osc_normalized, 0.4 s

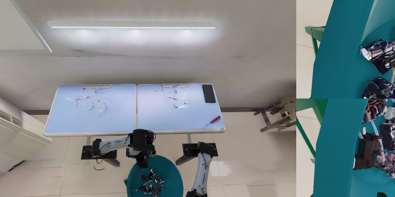R -340 -76 -212, 45 30 -84, 86 11 50, 61. L -44 34 -210, -30 -36 -89, -85 -31 41, 62. Camera -175 41 991, 49 -3 -87, -2 -100 2

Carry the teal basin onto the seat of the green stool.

[-0.060, -0.044, 0.131, 0.003, 0.008, -0.009, -0.35, 0.029, 0.051, 0.130, 0.010, -0.002, -0.010, -0.33]
